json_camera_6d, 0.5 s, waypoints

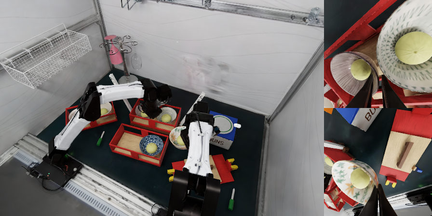R 120 163 753, -2 50 87, 40 80 -45, 4. L -58 41 975, -4 48 88, 67 66 -33, 19. Camera 817, 0 -68 -73
{"right": {"position": [0.120, 0.163, 0.753], "rotation": [0.917, -0.338, 0.211, 0.398, 0.799, -0.452], "gripper": 0.004}, "left": {"position": [-0.058, 0.041, 0.975], "rotation": [0.740, -0.579, 0.344, 0.672, 0.662, -0.331], "gripper": 0.019}}

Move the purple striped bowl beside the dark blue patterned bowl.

{"right": {"position": [0.120, 0.163, 0.754], "rotation": [0.918, -0.337, 0.209, 0.397, 0.798, -0.453], "gripper": 0.000}, "left": {"position": [-0.058, 0.041, 0.974], "rotation": [0.741, -0.577, 0.343, 0.670, 0.662, -0.336], "gripper": 0.000}}
